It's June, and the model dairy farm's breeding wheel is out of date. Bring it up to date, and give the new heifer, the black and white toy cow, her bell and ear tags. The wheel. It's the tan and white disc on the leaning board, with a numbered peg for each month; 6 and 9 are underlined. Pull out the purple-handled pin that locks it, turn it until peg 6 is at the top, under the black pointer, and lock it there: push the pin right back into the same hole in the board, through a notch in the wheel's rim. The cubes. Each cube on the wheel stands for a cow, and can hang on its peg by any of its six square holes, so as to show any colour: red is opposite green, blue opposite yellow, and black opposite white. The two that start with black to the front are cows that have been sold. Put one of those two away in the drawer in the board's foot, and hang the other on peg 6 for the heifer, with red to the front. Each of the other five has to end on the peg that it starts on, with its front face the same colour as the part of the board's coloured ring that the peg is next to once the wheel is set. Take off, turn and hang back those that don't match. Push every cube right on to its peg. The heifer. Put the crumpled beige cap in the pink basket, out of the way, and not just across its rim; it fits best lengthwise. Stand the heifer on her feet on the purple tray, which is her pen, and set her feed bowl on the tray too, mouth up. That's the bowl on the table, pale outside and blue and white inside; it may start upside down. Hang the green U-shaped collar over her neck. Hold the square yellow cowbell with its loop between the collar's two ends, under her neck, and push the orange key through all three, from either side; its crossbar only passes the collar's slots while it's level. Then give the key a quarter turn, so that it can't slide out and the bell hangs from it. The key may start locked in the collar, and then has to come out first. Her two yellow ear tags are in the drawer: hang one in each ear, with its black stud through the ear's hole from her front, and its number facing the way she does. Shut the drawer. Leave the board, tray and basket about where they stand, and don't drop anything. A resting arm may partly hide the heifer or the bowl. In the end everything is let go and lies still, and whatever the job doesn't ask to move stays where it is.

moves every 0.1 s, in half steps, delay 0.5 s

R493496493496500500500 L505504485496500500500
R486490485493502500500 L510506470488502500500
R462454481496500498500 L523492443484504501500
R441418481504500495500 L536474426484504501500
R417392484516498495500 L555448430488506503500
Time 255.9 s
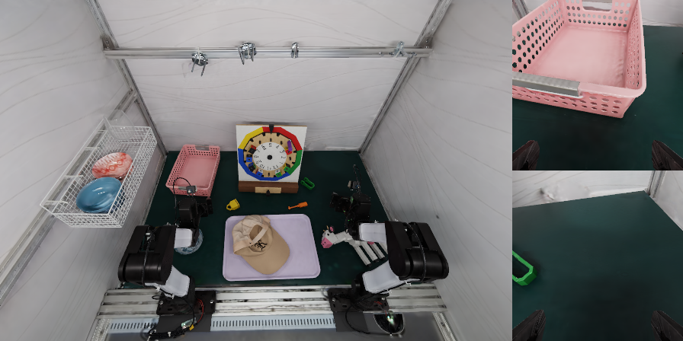C550 R601697380510544589599505487091 L436697377490545589599499511091

R404382489523498495500 L564440441488506503500
R394394489524498497500 L578428458488506503500
R390400486524498497500 L584406476493506504500
R386402484527498497500 L592390485499508503500
R386396484528496499500 L590386486499508503500
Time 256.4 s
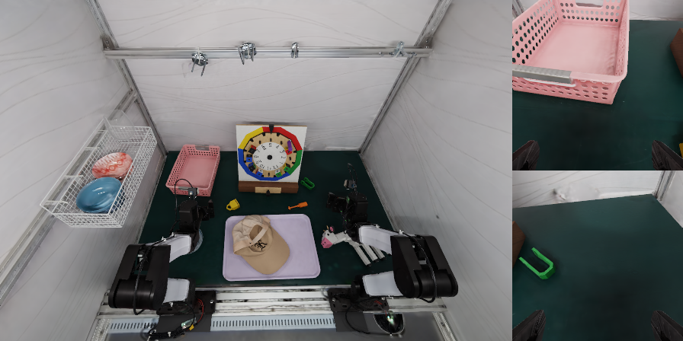C550 R591687377506542591600503492091 L442691369494547588600500506091

R383390483531496500500 L592388485499508503500
R381386487533494503500 L592386485501508502500
R378410486531492504500 L596390492501510502500
R379432488531492504500 L598394495499512503500
R407464490523494502500 L598400517501512502500
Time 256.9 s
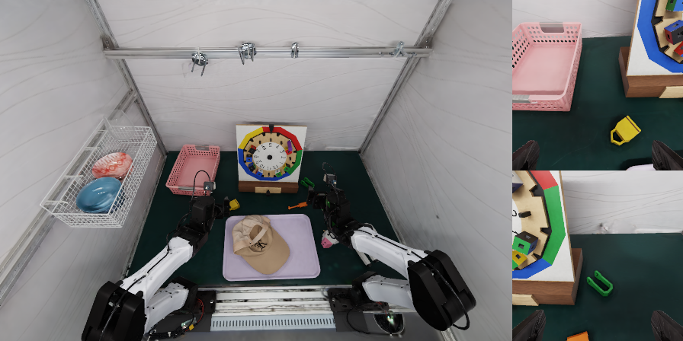C550 R565672374496529596600500505091 L462673364505547588600501493091

R430480494517496504500 L598402533502512499500
R468482499512500504500 L573426537503508498500
R485478502508502505500 L552444534505504497500
R495474503506502506500 L522468517
R495476503505502504500 L510478508
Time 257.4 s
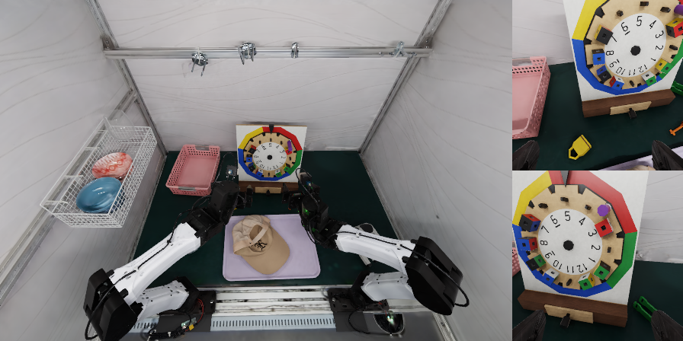C550 R537659370483514598598498517091 L487648363518543588598501479091

R495478503505502504500 L504484502
R495478503505502504500 L503484501
R495478503505502504500 L501484502
R495478503505502504500 L503484501
R495482503 L501486502
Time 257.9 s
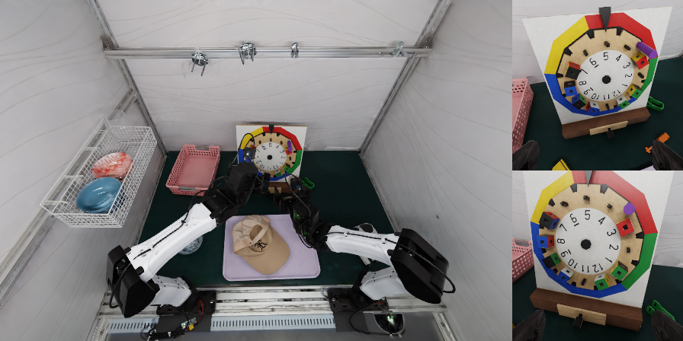C550 R532661369481512597598497520091 L500637370523541588597500475091

R498490501 L501492502
hold
hold
hold
hold
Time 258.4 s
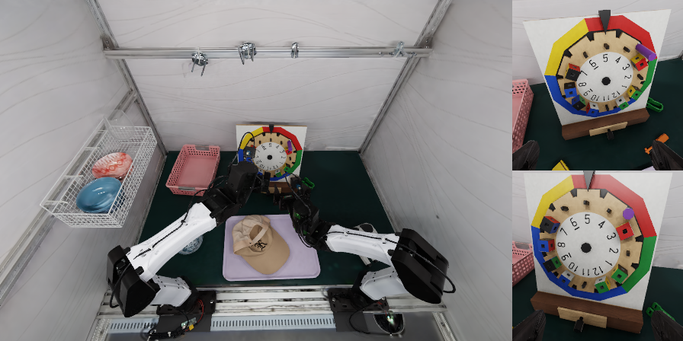C550 R531658369481510598598498519091 L500635370524541588597499474091

hold
R504514510489500490460 L500500500498500501460
R509528518479502478460 L500498500500500500460
R518524543464508466460 L500498500500500500460
R529522562453512459478 L499500498500500500468
R538510575450516458488 L503502508507496496477
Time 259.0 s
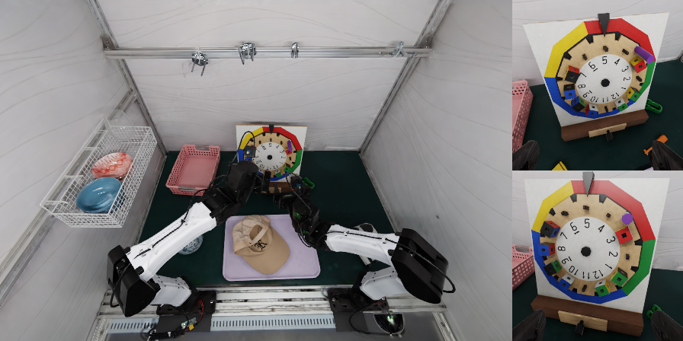C550 R531658369482509598598498518091 L500635370524540588597499474091

R540510572448516462500 L503502517513492490493
R538514564449514464500 L511532529519486486500
R536516558449514468500 L516566537524482485500
R534512550455514474500 L523600545520480487500
R531508546460514478500 L525608548520480487500
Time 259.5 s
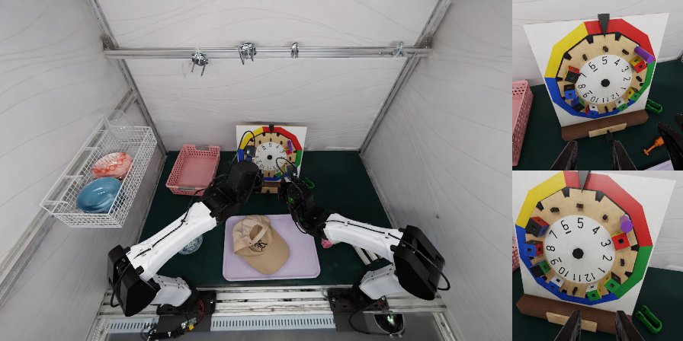C550 R532654377489521597598489514031 L500634370524540588597499475024

R524506535470510486500 L529598557519480486500
R519506526480508494500 L530590564521482485500
R516512511486504497500 L536584572520484487500
R511512507491502501500 L538586575517484489500
R511514503494502501500 L538584575514484492500
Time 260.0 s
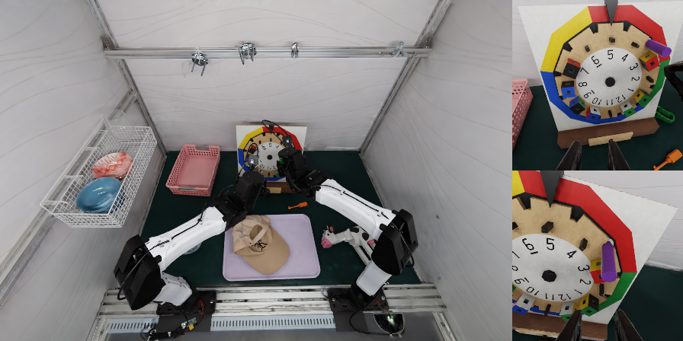C550 R535644395504541591597475507030 L503651376516534593599500483021

R511514503494502501500 L542572578515486490500
R511514503494502501500 L532548563514490492500
R511514503494502501500 L520536547508492495500
R511514503494502501500 L504512526505494497500
R511514503494502501500 L496496517505496497500
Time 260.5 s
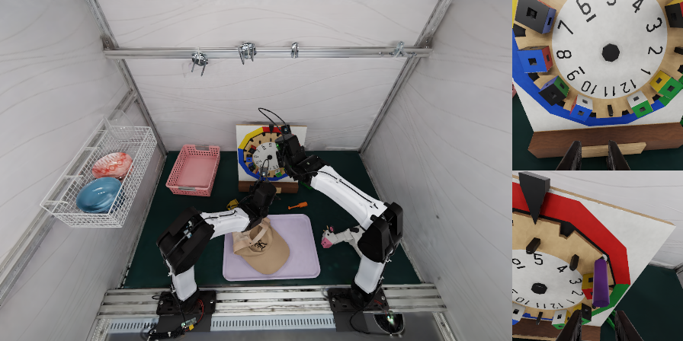C550 R535642399507545589596473506030 L511675387508530595600502491021

R510512501 L492492510505496497500
R504510500 L491496508
R502504499 L491498508
L491500508
L493502507
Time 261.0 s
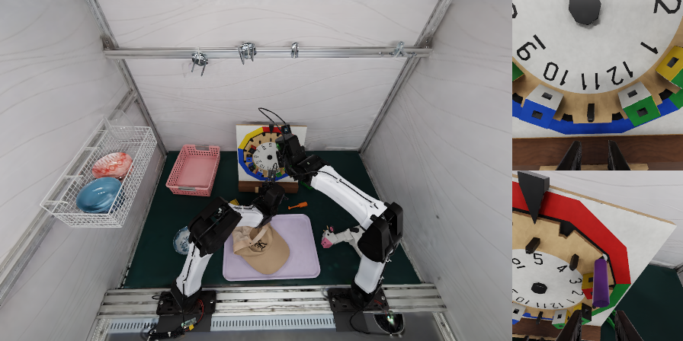C550 R536643399507546589596474506030 L518687396504528596600502495021

L495504503
L498506501
L500504500
hold
hold
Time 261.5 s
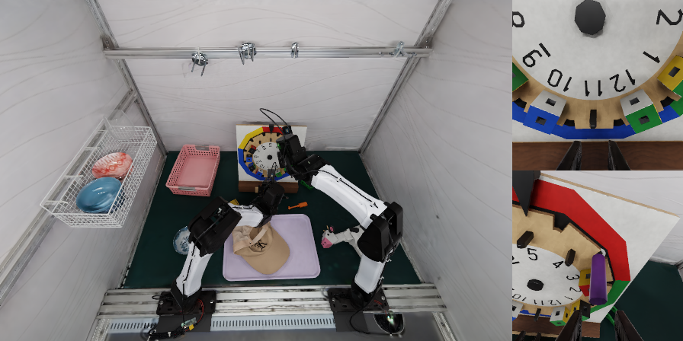C550 R537644399508548587596474506030 L517685397503526597600501496021

hold
R499500506 L501504502
R497500511503498501500 L500506504
R497502521 L501506513498502501500
R496504531 L502504522
R495504534 L505502527
R496504531 L506502525
R496500524504496500500 L509506518
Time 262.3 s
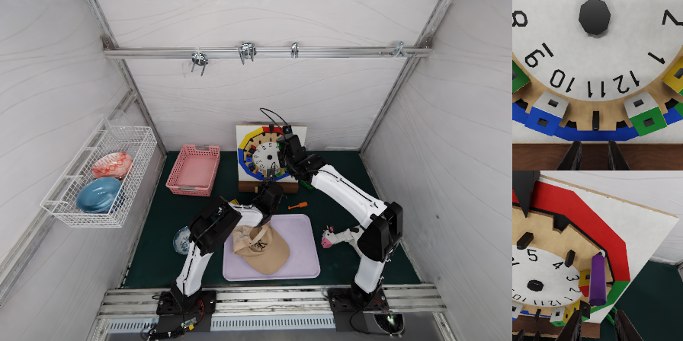C550 R537644399508548587596474506030 L517686398503526597600500497021

R496496519506496501500 L507506515
R495494515506496501500 L508504516
R494494513 L506504517
R495496510 L506504513
R495496508 L505504508
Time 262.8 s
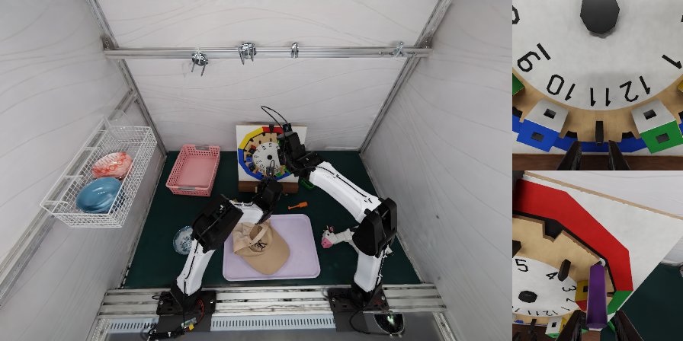C550 R537646404508549587597474505030 L516687402502525597600500498021

R496496505 L504504507
R496496505 L506504506
R496496505 L505504504
R496496505 L506506501
R497498502 L506506501
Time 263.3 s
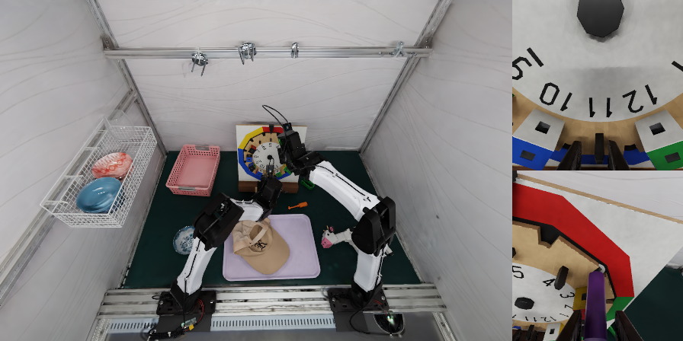C550 R538646406507548588597475506030 L516688405502525597600500498021

L506504501
L504504500
hold
R500504500
R499506498
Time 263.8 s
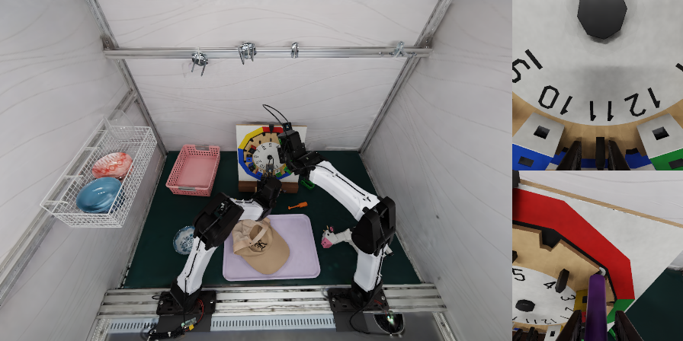C550 R537646407507547588597475506030 L516688406502525597600500498021

R499506498
R502506499
R499504498
R499506498
R502506499499502498479 L500498500502498499480
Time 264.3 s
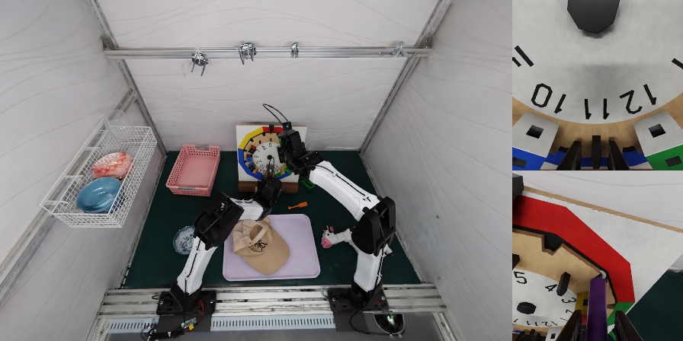C550 R537645407506546589597475506030 L517688406504526596600501496021

R502504499499502498479 L500498500502498499480
R500504500499502498489 L500498500502498499493
R502504499499502498493 L498498501502498499494
R502504499499502498493 L498498501502498499494
R502504499499502498493
hold
R502504499
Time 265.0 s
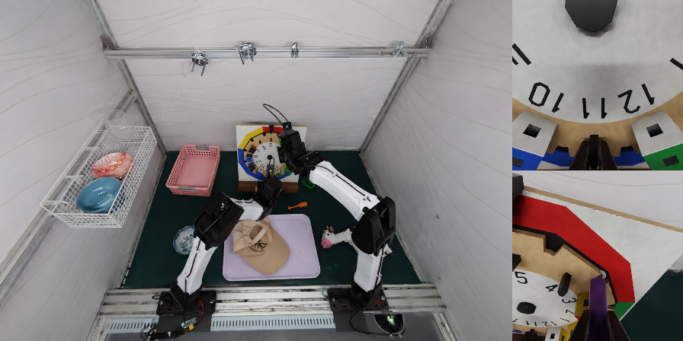C550 R537645407506546589597475506016 L517688406504526596600501496007

R501504494
R500502488
R502500477
R505498466
R505496452
R506492437493500497490
R508484422491500496490 L494496501501504513494
R510478407490500495490 L489494502503508527494
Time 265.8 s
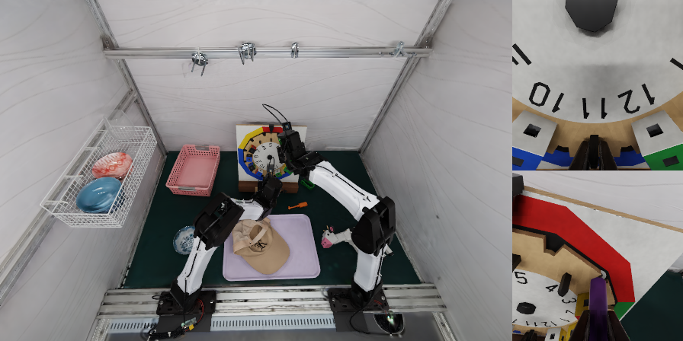C550 R537645407507545589597475505016 L517688406503526596600501496007

R510474399490498495490 L473492503504514552494
R509470398489498493490 L460488504503520576494
R509472405487498491490 L445484506501522589494
R507472432491496494490 L432480507499520593493
R509476469 L440480507499514569493
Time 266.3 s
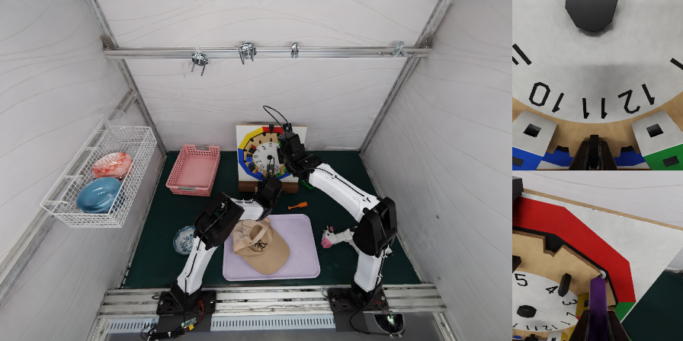C550 R537646407507542590597477503016 L517688406503526597600501496007

R514480484 L450480507497508549493
R511474488 L465484505499504532493
R510472489506502506490 L472486504498502523493
R509470492506502506490 L476488503497502518493
R507470493506500506490 L476488503498500515493
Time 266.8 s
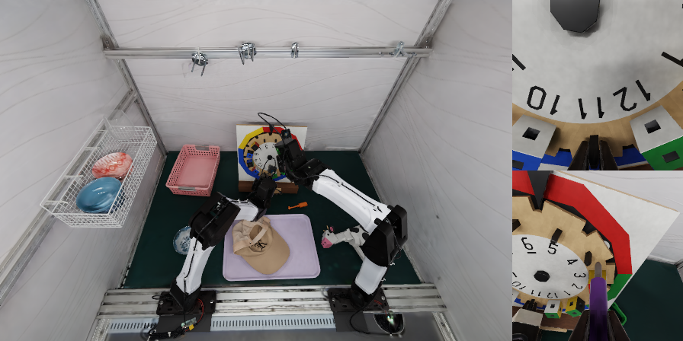C550 R536644395507548588596473507016 L511688406504524597594533488008

R502480496505500504490 L479488504497500514493
R500492500 L479488504497500514493
L479488504497500514493
R498504504 L479488504497500514493
R498504504 L479488504497500514493
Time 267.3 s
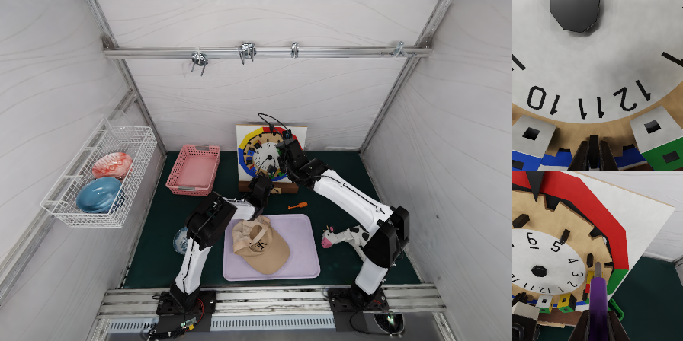C550 R537643393508548587596473507016 L509687406504525597589543486008

R498504504 L479488504497500514493
R498504504 L479488504497500514493
R498504504 L479488504497500514493
R498504504 L479488504497500514493
R498504501 L479488504497500514493
R498504501 L479490504497500514493
R498504501 L479490504497500514493
L479490504497500514493
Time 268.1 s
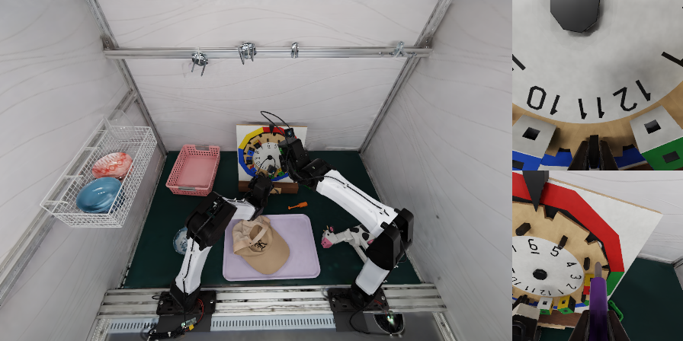C550 R537641393507547588596474506016 L509687406504525597589543486008

L479488504497500514493
R501506509 L476488503497502521493
R501508516 L474486504498504527493
R499510522497500499490 L472484504499506532493
R496510524 L472484504497506533493
R490504522 L473484505497506533493
R490494518 L474484504496504528493
R492490517501498502490 L474484504497504525493
R491490520 L474484504498502523493
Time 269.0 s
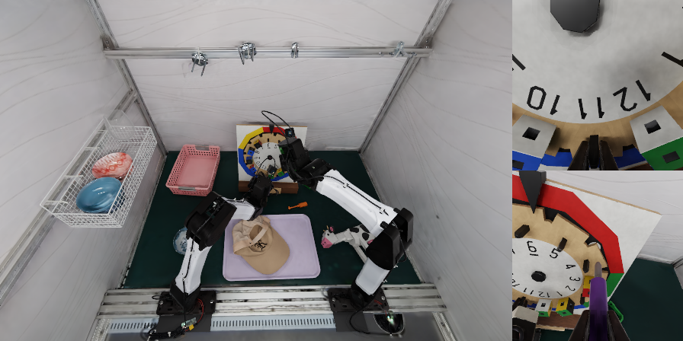C550 R538642394508546588596474505016 L508686406504525597588546485008

R492492517 L477484505498502520493
R493494511 L479484504499502517493
R494492506 L479486504498502515493
R493490504 L479486504498502515493
R495492503 L480486503497502514493
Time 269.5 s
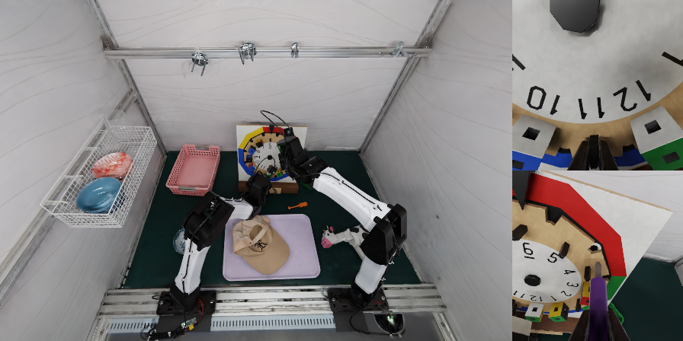C550 R538644397509547588596474504016 L506686407503525597583554484008

R497496502 L480486503499502513493
L482486504499500513493
L482486504499500513493
L482486504499500513493
L482486504499500513493
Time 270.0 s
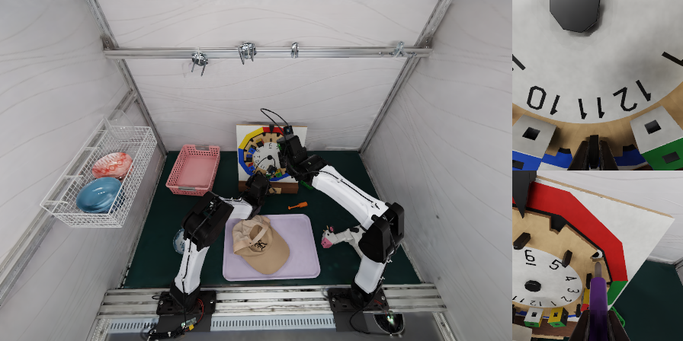C550 R537643399508547588597474505016 L506685407503525597581555483008

L482486504497500511493
L482486504497500511493
L482486504497500511493
L482486504499500513493
L483486503499500513493
R498500504 L482486504497500511493
R497500507 L482486504497500511493
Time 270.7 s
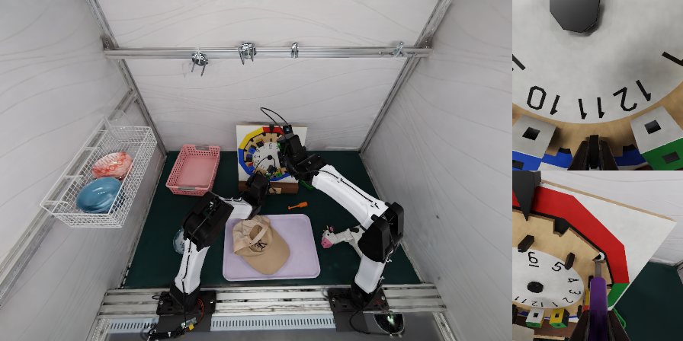C550 R537643399508547588596474505016 L506685407503525597581556483008

R497502507 L482486504499500513493
R498502504 L482486504497500511493
R498502501 L483486503497500511493
L482486504497500511493
L482486504497500511493
L482486504497500511493
L482486504499500513493
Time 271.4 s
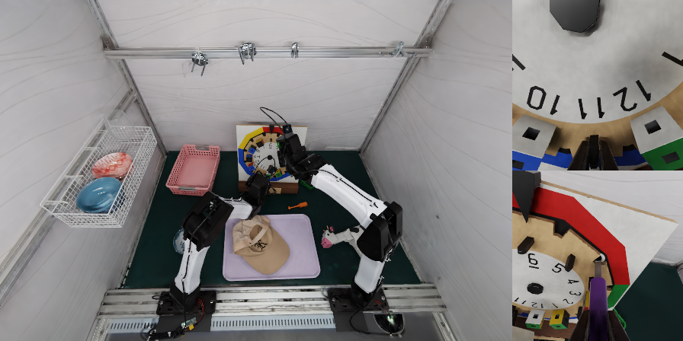C550 R537643400508547588596474505016 L506685407503525597581556483008

L482486504497500511493
L482486504497500511493
L482486504497500511493
L483486503497500511493
L483486503497500511493
L482486504497500511493
R499500503 L482486504497500511493
R499502506 L482486504497500511493
R499502510 L483486503497500511493
R500502512 L483486503497500511493
R502500515 L483486503497500511493
R502502518 L482486504497500511493
R501502516 L482486504497500511493
R500502512 L483488503497500511493
R498498508 L482486504497500511493
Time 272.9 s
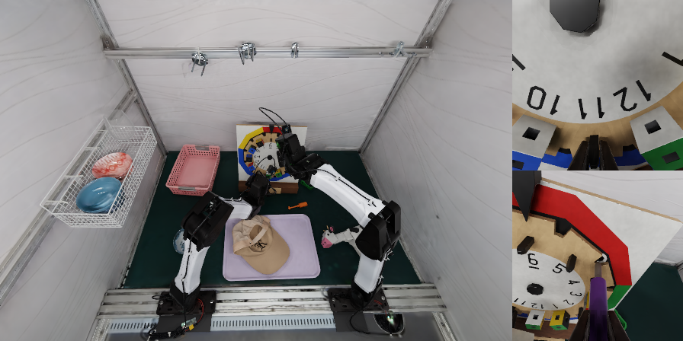C550 R536644401508548588596474505016 L506685407503525597581556483008

R499498506 L483486503497500511493
R499498506 L483486503497500511493
R499500503 L482486504497500511493
R499498503 L482486504497500511493
L482486504497500511493
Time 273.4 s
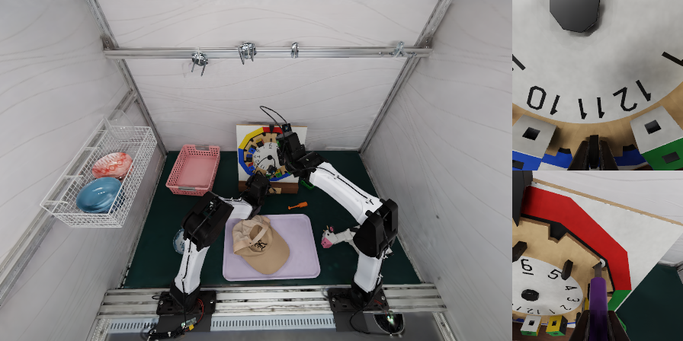C550 R537644403509548587596473505016 L506685407503525597581556483008

L483486503497500511493
L482486504497500511493
L482486504497500511493
L482486504497500511493
L483486503497500511493
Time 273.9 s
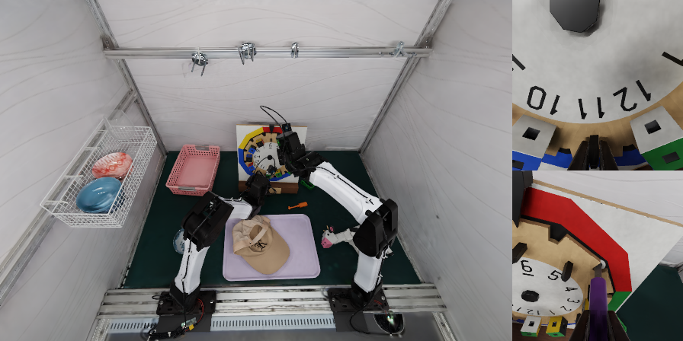C550 R537644403508548587596474505016 L506685407503525597581556483008

L482486504497500511493
L482486504497500511493
R500502504 L485488502497500511514
R501502509 L488488500497500511513
R500504514 L492490498499500510511
R498504520 L505492492499502506500
R498502520 L508492483
R499502517 L510492475
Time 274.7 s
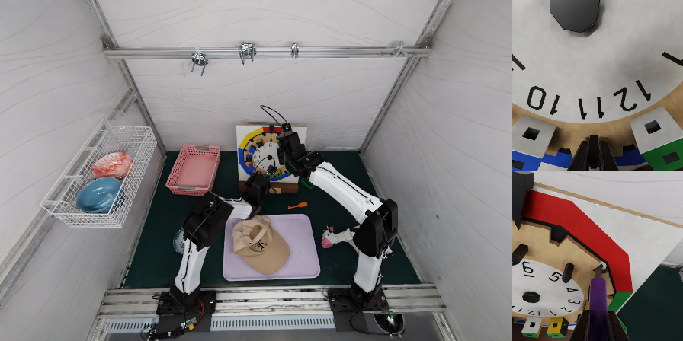C550 R537644403508548588596474505016 L506685407503525597581556483008

R499502510 L507490470
R500500504 L504490465
L504484465
R499500503498502501490 L503474467
L505464473
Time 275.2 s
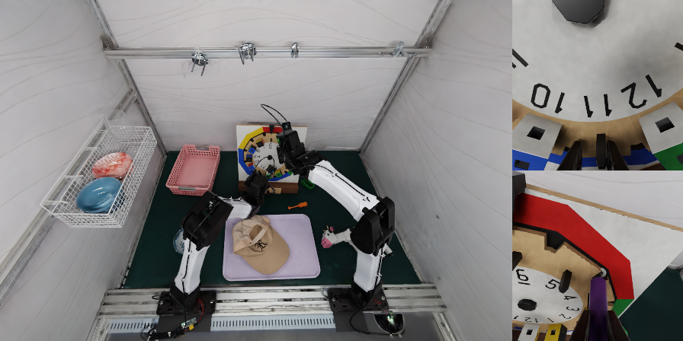C550 R537645407508547588596474505016 L504685407500525597579559485019

L507462474502506496500
L509466473501506497500
L508472476501506497500
L508476479501506497500
L506480482
